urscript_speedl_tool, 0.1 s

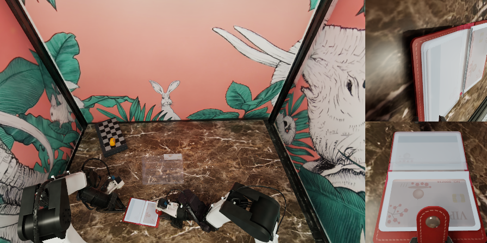R -100 875 283, -84 53 13, 16 0 99, 21. L -274 859 299, 66 74 -10, 73 -67 -12, 16. Camera 893, -1 73 69, 100 2 0

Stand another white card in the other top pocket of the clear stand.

speedl(in_tool([-0.001, 0.004, 0.003, 0.00, 0.00, 0.00]), a=5) # right
rq_move(226) # right
speedl(in_tool([0.001, -0.013, 0.022, 0.00, 0.00, 0.00]), a=5) # left
rq_move(212) # left
